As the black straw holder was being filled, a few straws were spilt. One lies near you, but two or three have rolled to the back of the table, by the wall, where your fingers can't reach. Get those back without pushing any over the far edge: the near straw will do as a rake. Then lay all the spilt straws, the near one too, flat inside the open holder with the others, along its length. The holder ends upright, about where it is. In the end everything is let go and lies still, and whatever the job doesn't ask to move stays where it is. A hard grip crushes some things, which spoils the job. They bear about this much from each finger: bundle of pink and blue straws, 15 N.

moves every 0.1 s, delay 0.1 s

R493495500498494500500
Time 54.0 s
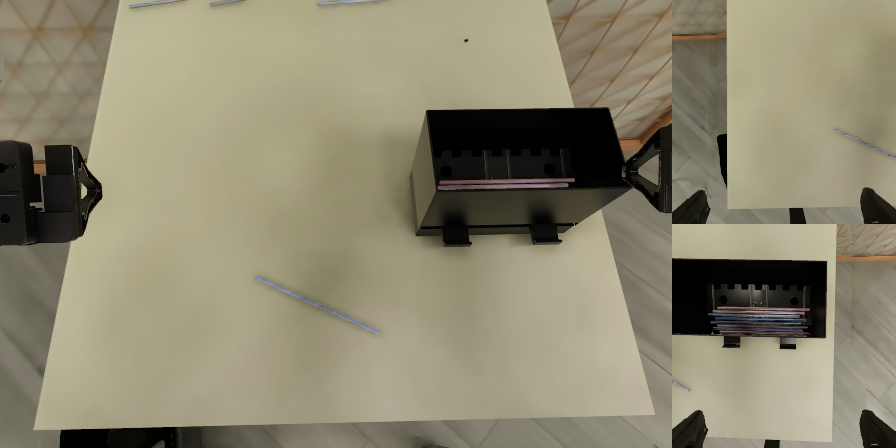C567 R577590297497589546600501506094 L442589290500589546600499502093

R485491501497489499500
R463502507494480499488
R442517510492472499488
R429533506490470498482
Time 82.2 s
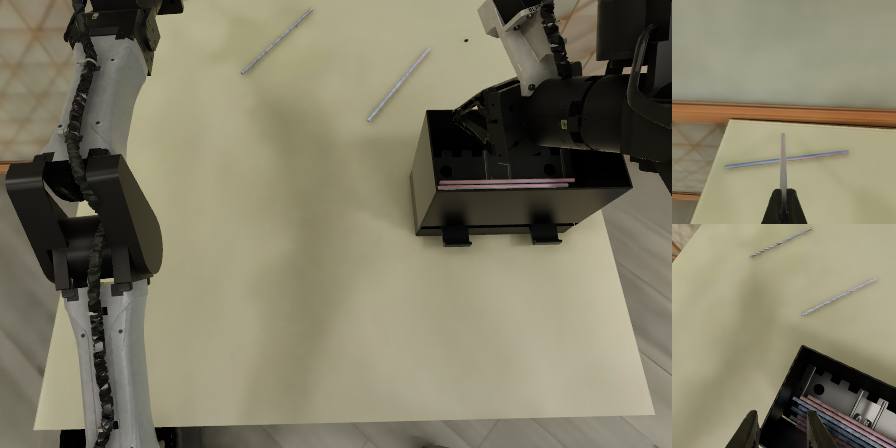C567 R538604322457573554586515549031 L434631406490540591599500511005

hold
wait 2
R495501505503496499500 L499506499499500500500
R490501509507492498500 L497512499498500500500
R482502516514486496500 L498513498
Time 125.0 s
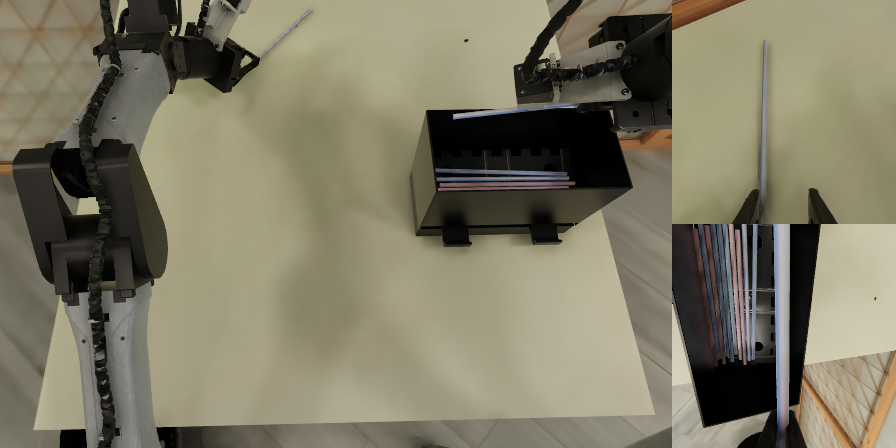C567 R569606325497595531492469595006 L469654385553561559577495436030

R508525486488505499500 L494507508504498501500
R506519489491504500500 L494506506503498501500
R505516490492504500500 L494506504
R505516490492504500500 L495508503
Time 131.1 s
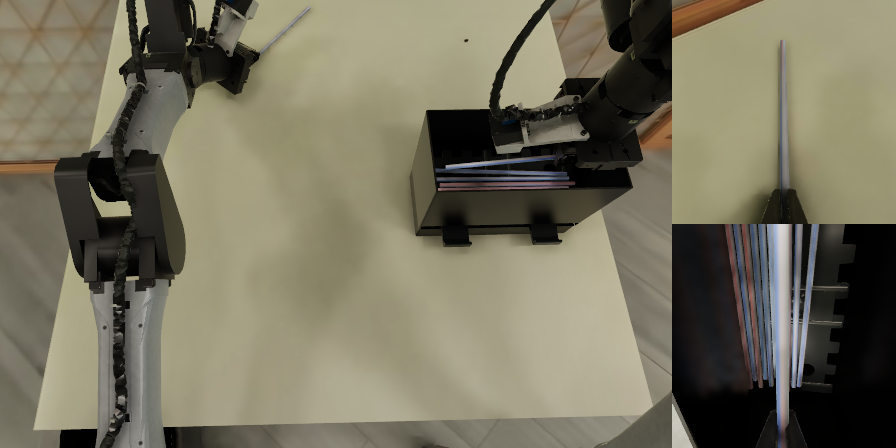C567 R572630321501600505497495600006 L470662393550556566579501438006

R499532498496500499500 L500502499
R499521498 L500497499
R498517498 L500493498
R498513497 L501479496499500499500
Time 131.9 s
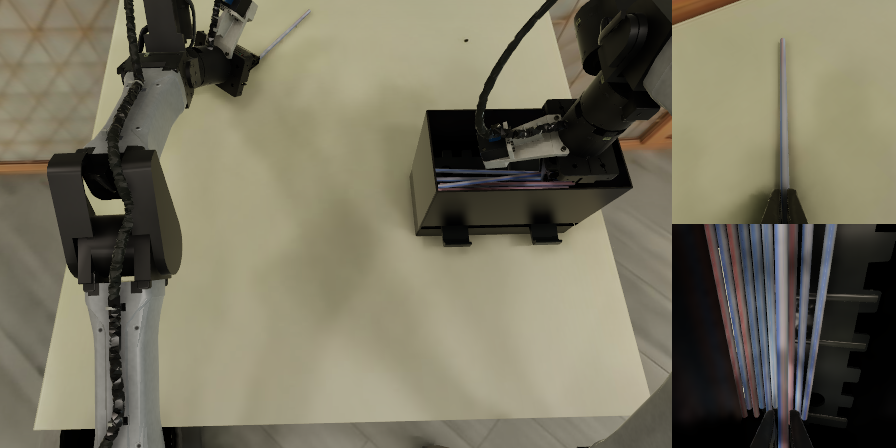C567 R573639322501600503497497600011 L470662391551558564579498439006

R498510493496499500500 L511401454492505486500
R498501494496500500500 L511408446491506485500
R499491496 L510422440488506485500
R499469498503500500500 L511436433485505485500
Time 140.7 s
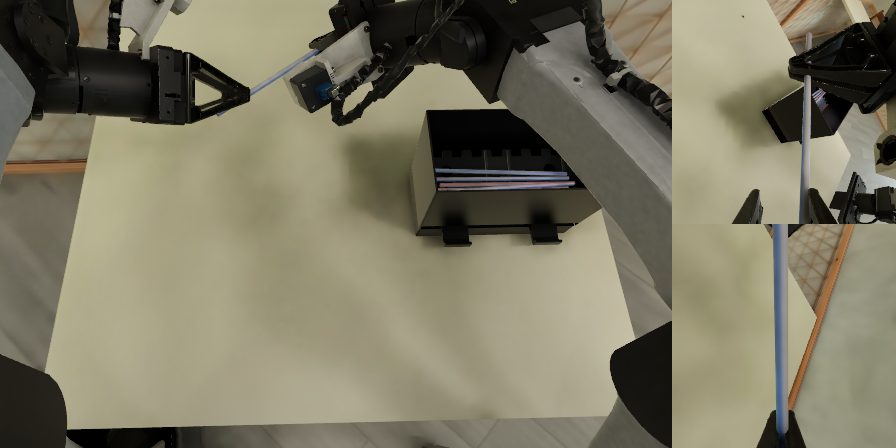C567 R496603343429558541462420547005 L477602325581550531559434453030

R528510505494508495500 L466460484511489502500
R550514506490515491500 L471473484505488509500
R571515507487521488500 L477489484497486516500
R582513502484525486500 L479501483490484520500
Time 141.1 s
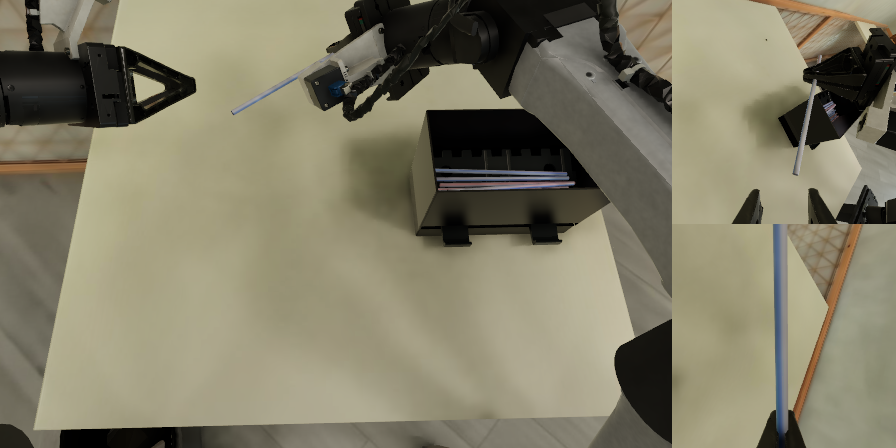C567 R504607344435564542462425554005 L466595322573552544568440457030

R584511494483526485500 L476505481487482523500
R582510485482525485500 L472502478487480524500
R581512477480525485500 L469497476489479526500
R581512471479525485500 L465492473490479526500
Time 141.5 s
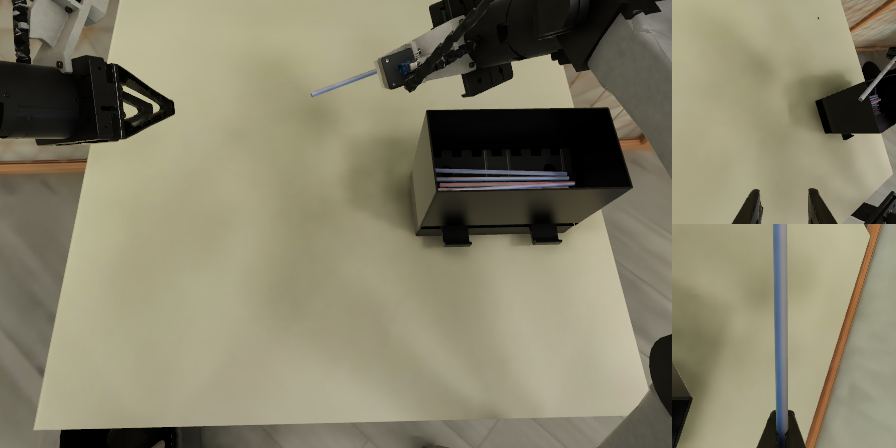C567 R527609345454576546467437570005 L460600319556569545583450475030

R580512466479525485500 L463488472491478527500
R578511459478524485500 L460486469492478527500
R576509453477524485500 L460484467492477527500
R565507455478521486500 L463482467493479525500
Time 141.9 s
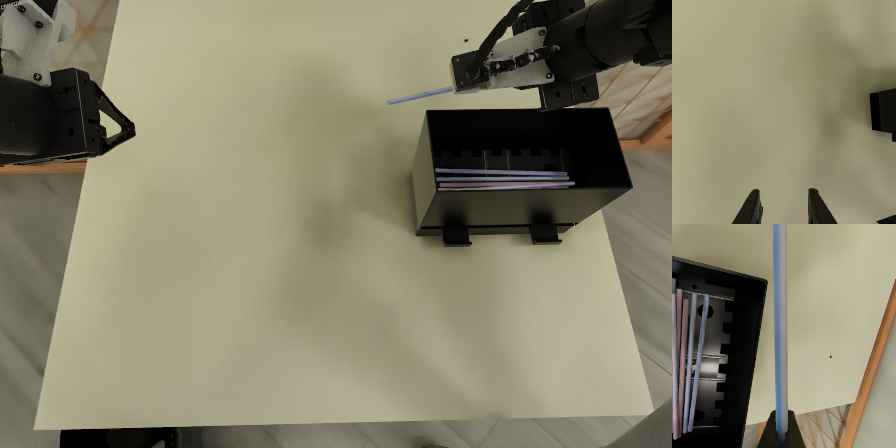C567 R551611338476588540478455586005 L450600312528585544595470496030

R554507457479519487500 L466480469495481523500
R536510467483515490500 L473481474497485518500
R524513476485512492500 L479482478499488514500
R514511484489508495500 L487483484501492510500
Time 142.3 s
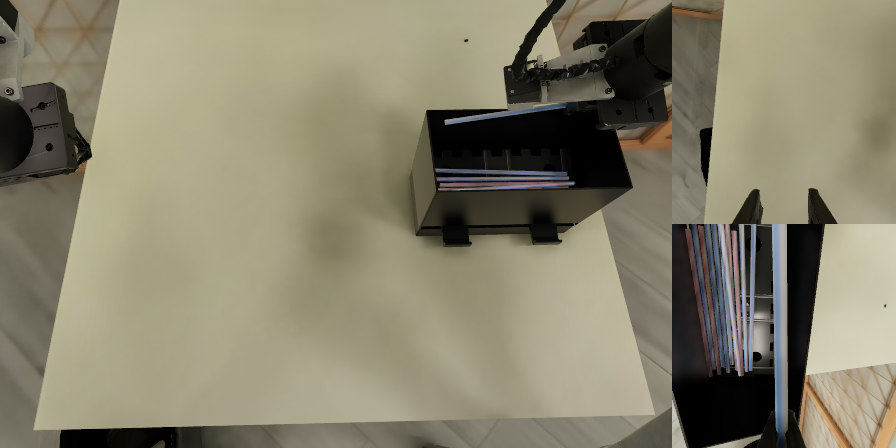C567 R569611328495596527492472596005 L439599305501592538598493516030

R509509490492506497500 L493483489502495507500
R507511493493504498500 L497483491503497504500
R505511494494503499500 L499483493504498503500
R505511495494503499500 L499484494504498503500
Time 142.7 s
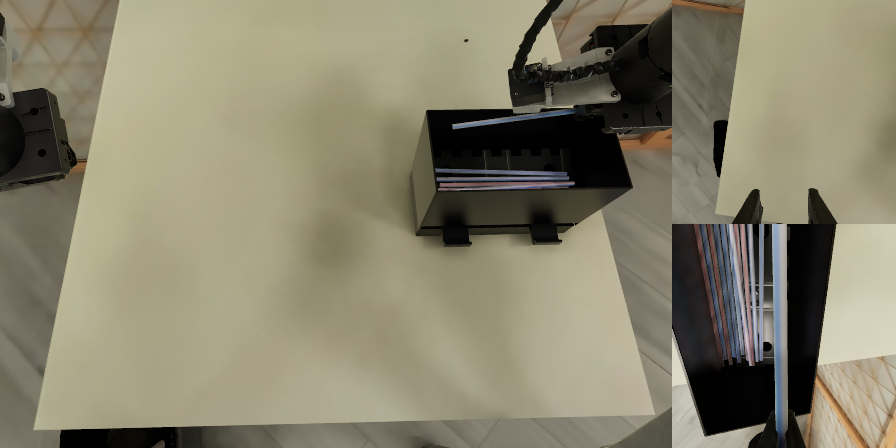C567 R571611326499597525494475597005 L437599303494593536598498520030

R504511495494503499500 L499484494504498503500
R504511496495502499500 L500486495504499502500
R503509498496501500500 L500490496503499501500
R502506499 L500497498
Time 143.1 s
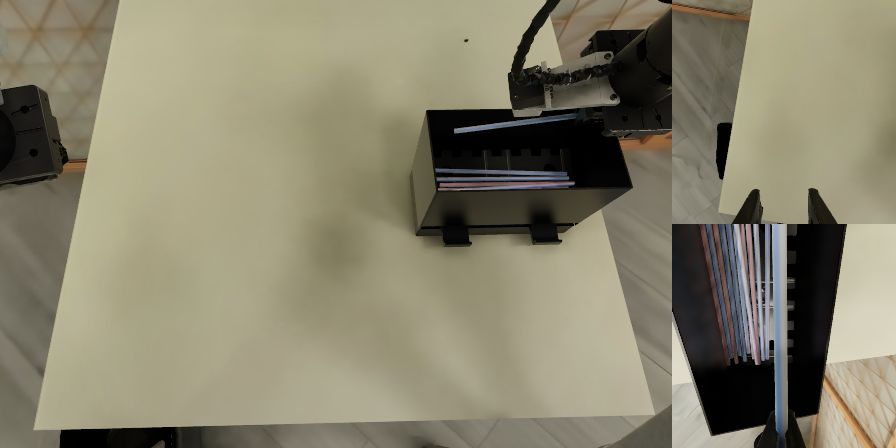C567 R572612325500598522496478597005 L437595301492592539598500521030

R501504499
R499502499 L500503501
L500503501
L500503501
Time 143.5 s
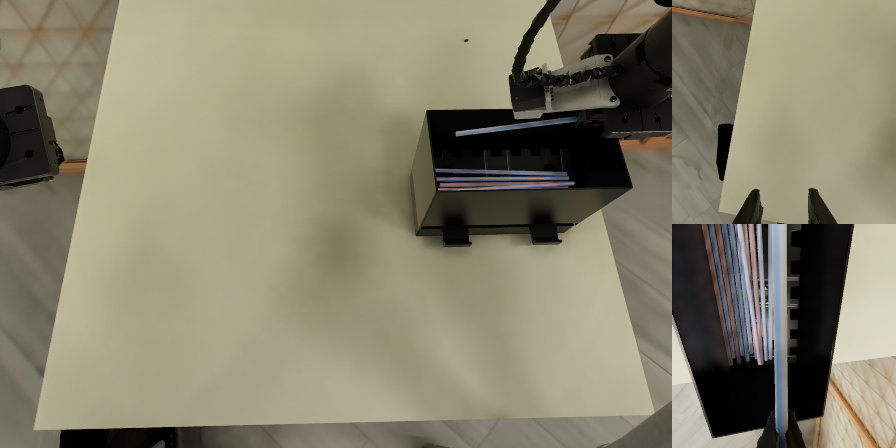C567 R572614325500598520497480598005 L437594301491591540598500522030

L500503501
L500503501
L500502501
L500502501
L500502501
L500502501
L500502501
L500502501
L500502501
L500502501
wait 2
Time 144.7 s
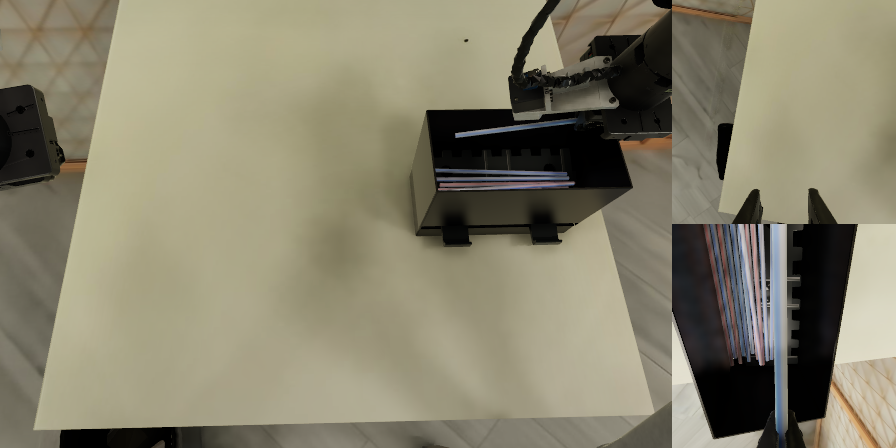C567 R572614325500598520497480598005 L437594301491591539598500522030

hold
R500499504501499502500
R500498507501497505500
R501503514502495509500
R504507520503494512500
R503530517500496508500
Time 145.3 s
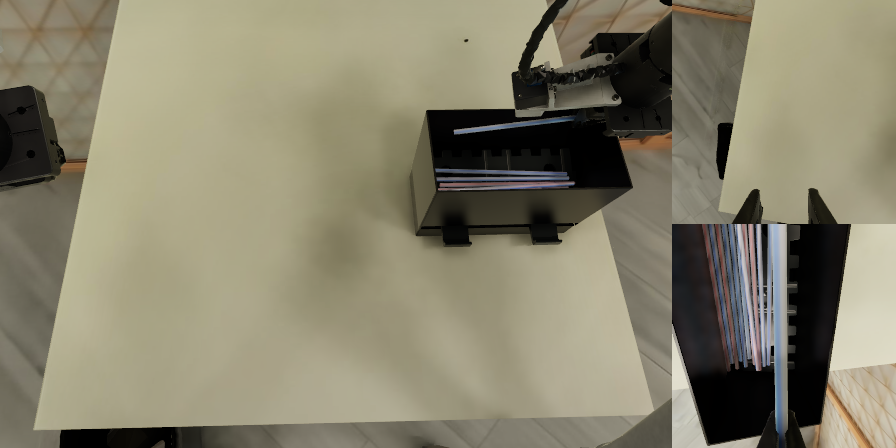C567 R572615326494598520496480598005 L437595301492592539598500522030

R500549513498498503500
R497561508497498502500
R499563507498498502500
R499546512502497502500
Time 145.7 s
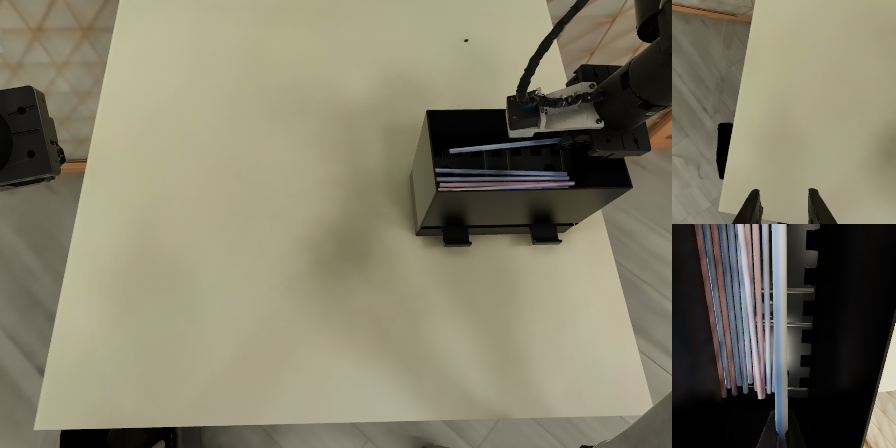C567 R573630326489598514495486599005 L437595301492592539598500522030

R499532514505498502500
R499517514506498501500
R500511511504499501500
R500505509503499500500
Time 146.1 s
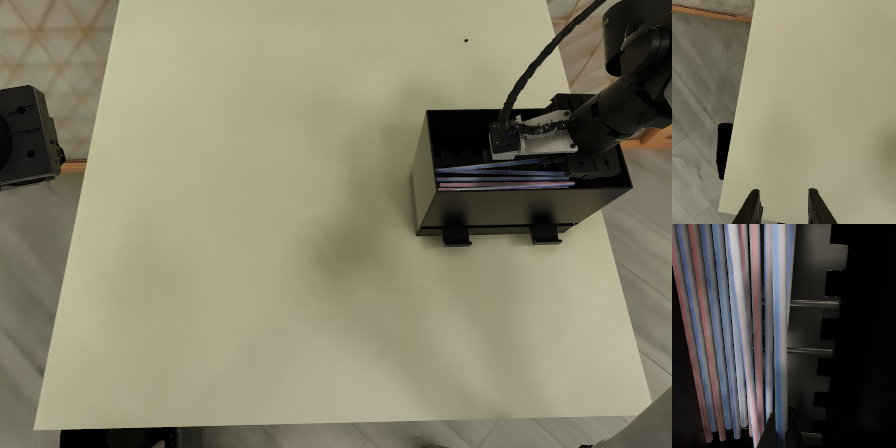C567 R573641327487598514494485599005 L437595301492592539598500522030

R500503506
R500504504501499500510
R500504502500499500510
R500504501500499500506
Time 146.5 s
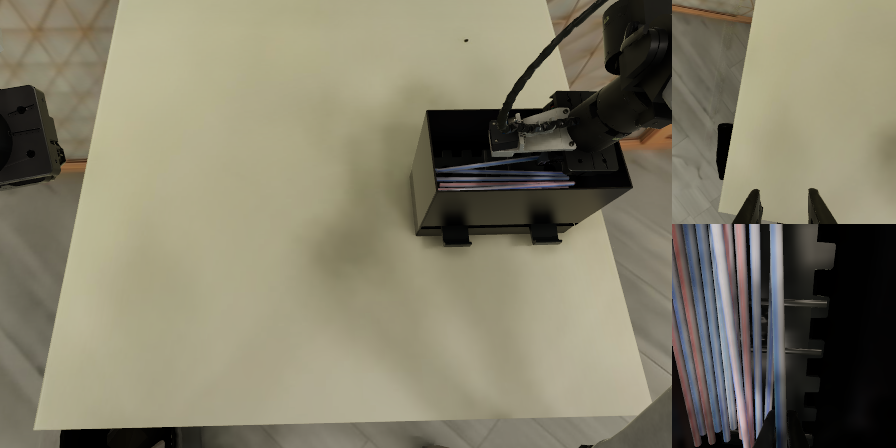C567 R573641329487598516494483598011 L437595301492592539598500522030

R500504501
R500504501
R500503501
R500495500
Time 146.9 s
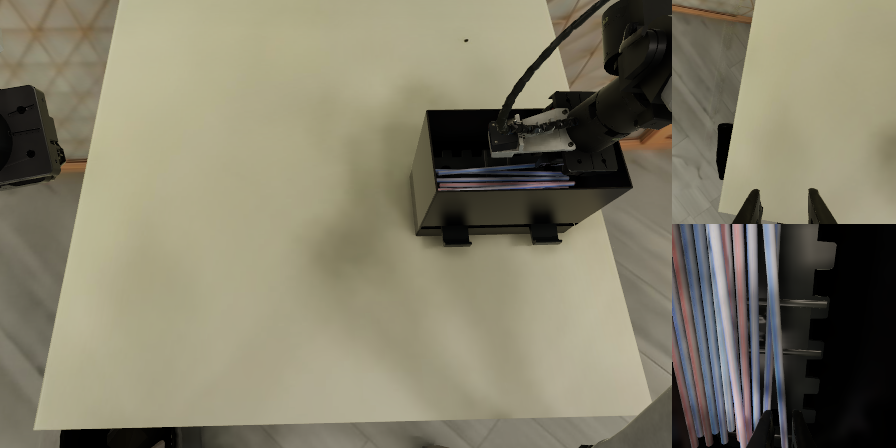C567 R573641329487598517493482598014 L437595301492592539598500522030

R500486500
R500466501501502498500
R500447502502503495500
R501435500502505492500
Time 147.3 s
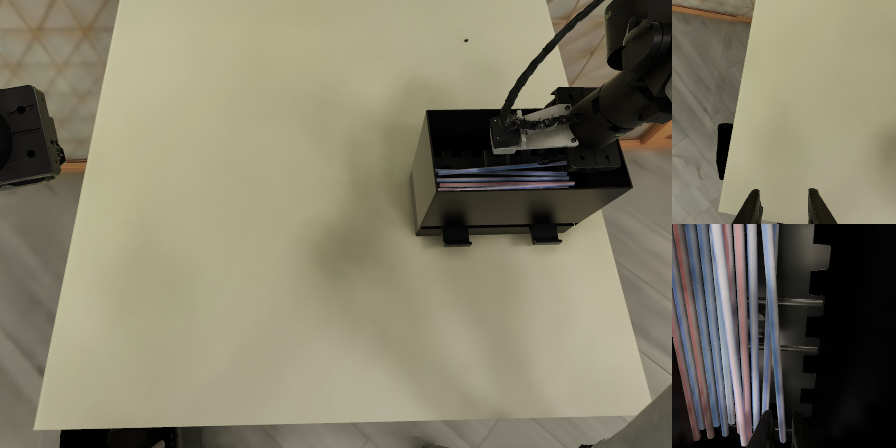C567 R573637330488598517493482598014 L437595301492592539598500522030

R502432494501506490500
R502441489498506492500
R504452486496505494500
R505470485494504496500
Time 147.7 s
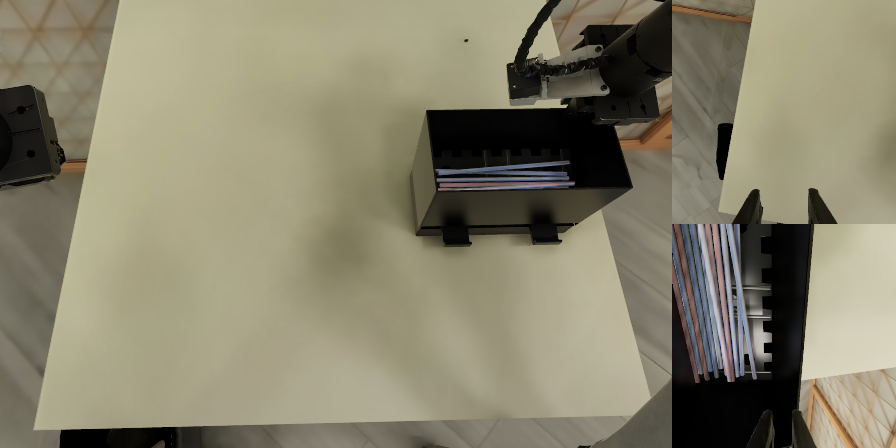C567 R572616333494597525494475597014 L437595301492592539598500522030

R504483485493503497500
R503492486494503497500
R503495490496503497500
R503496492497503498500
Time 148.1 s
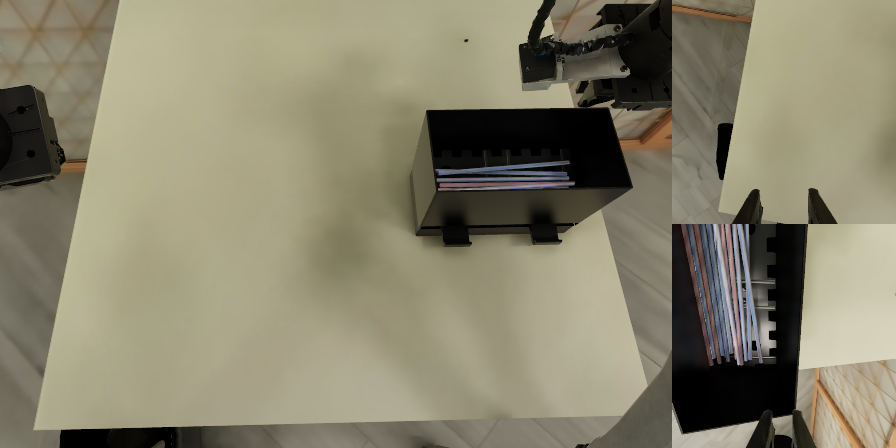C567 R573610331495598521495479598014 L437595301492592539598500522030

R502495495499502498500
R502495497500502498500
R502494498500502498500
R502494499
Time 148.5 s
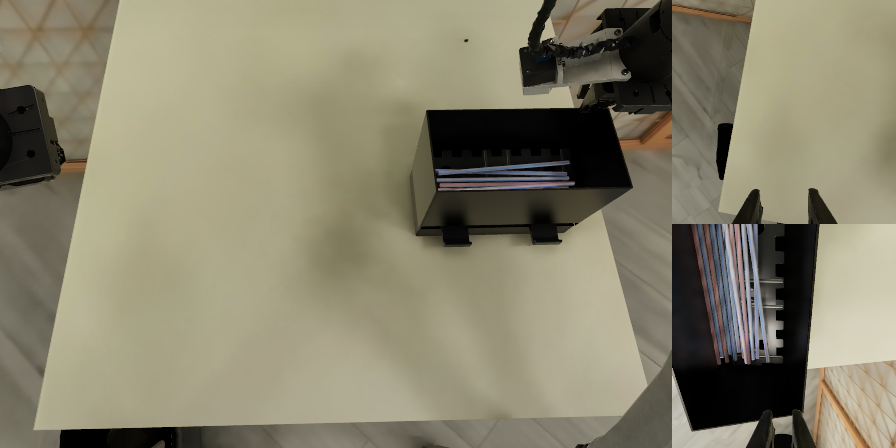C567 R573611330496598519495481598014 L437595301492592539598500522030

R501496499
hold
R500502499
hold
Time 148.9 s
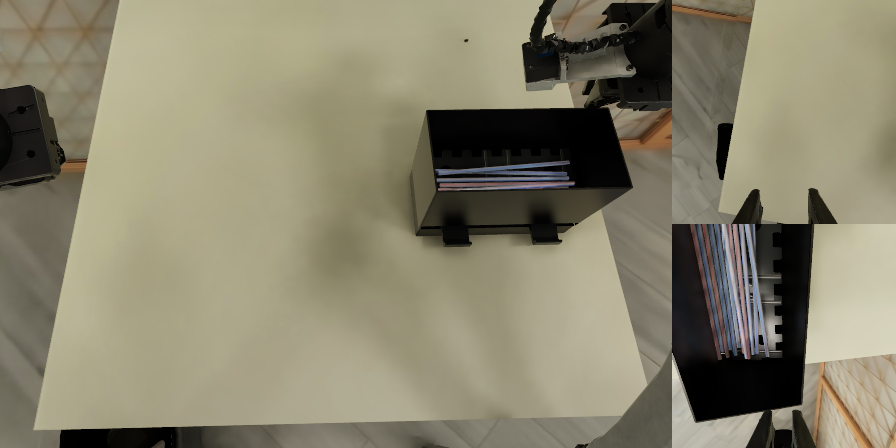C567 R574609330498598520496480598014 L437595301492592539598500522030

hold
hold
hold
hold
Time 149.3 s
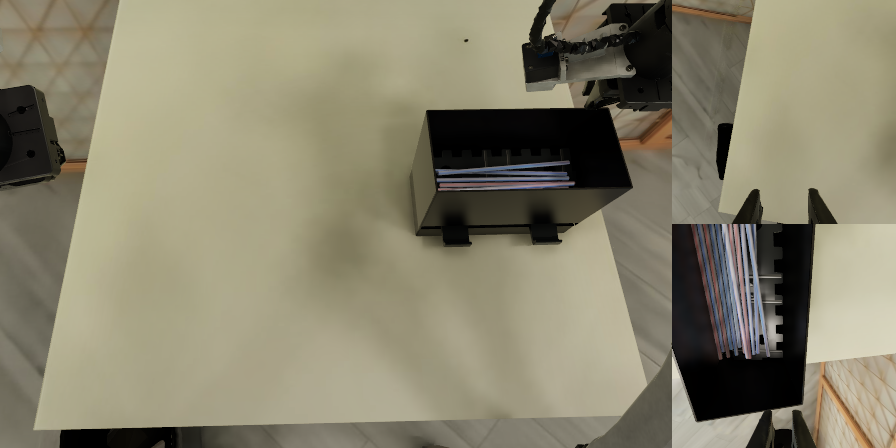C567 R574609330498598520496480598014 L437595301492592539598500522030

hold
hold
hold
hold
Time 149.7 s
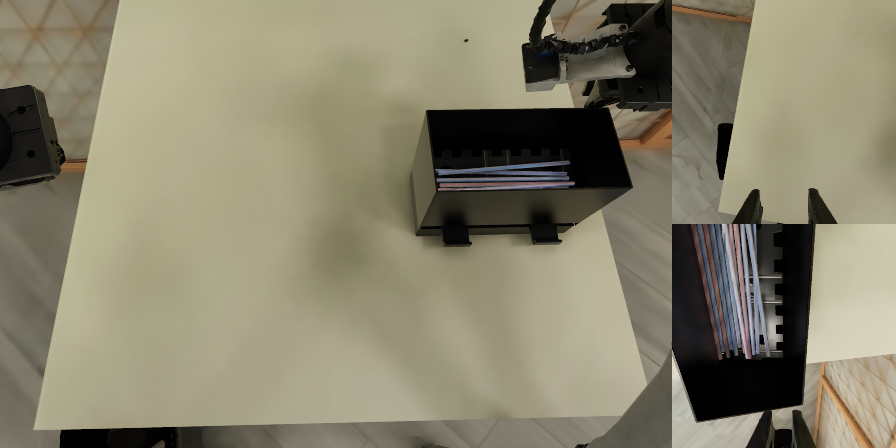C567 R574609330498598520496480598014 L437595301492592539598500522030

hold
hold
hold
hold
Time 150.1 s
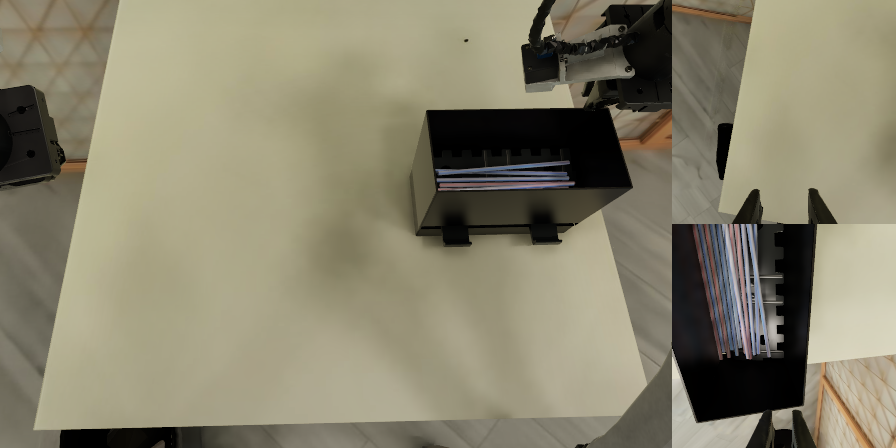C567 R574609329498598519496481598014 L437595301492592539598500522030

done
